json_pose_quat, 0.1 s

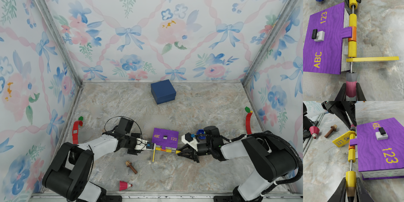R 222 -68 36, 2 91 -40, 96 -14 -26, 16. L 250 101 43, 15 -65 -74, -92 17 -34, 15. Camera -119 70 881, 62 0 -78, 0 -100 0
{"right": {"position": [0.222, -0.068, 0.036], "rotation": [0.434, -0.677, -0.493, -0.331], "gripper": 0.016}, "left": {"position": [0.250, 0.101, 0.043], "rotation": [0.141, 0.553, -0.751, 0.331], "gripper": 0.015}}

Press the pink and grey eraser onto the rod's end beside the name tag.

{"right": {"position": [0.225, -0.059, 0.034], "rotation": [0.430, -0.676, -0.497, -0.333], "gripper": 0.009}, "left": {"rotation": [0.142, 0.553, -0.751, 0.332], "gripper": 0.009}}
